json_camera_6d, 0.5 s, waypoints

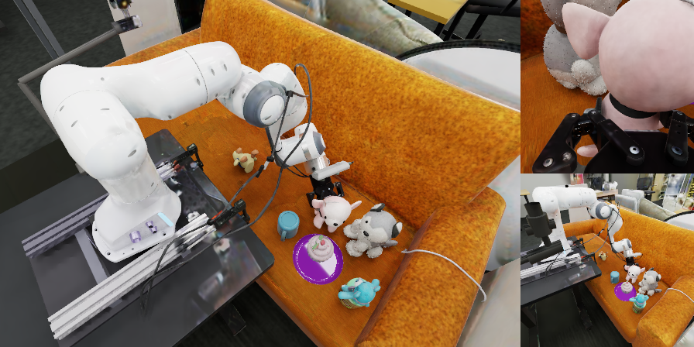R 270 147 1098, 32 95 5, -91 32 -27, 74. Camera 1056, 0 -56 -83
{"arm": {"position": [0.270, 0.147, 1.098], "rotation": [0.267, -0.040, -0.963, -0.910, 0.318, -0.266], "gripper": 0.074}}

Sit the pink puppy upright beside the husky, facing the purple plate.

{"arm": {"position": [0.270, 0.156, 1.112], "rotation": [0.243, -0.034, -0.970, -0.914, 0.326, -0.240], "gripper": 0.035}}
